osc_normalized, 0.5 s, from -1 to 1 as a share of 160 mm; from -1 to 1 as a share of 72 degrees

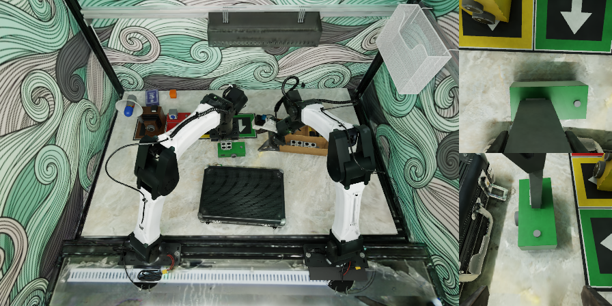R 407 -74 91, -4 72 -69, 100 5 -2, 75. L 397 60 126, 28 0 -96, 5 -100 2, 45. Camera -136 26 888, 52 2 -85, 1 -100 -2

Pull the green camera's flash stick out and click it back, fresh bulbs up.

[0.000, 0.000, 0.000, 0.000, 0.000, 0.000, -0.67, -0.005, -0.001, -0.002, 0.000, 0.000, 0.000, 0.38]
